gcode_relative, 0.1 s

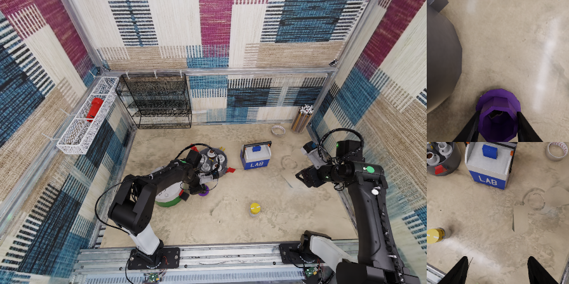R 239 -299 241, 51 25 -82, 43 -90 0, 66. L 283 112 41, 8 -36 -93, -98 -17 -2, 41. Camera -113 60 882, 63 -1 -78, -3 -100 -1

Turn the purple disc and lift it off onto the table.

T1 G91 G1 X0.0 Y0.0 Z0.0 A0.0 B0.0 C0.0 S66.5
T2 G91 G1 X-1.0 Y0.5 Z-2.5 A0.2 B0.3 C0.0 S25.3
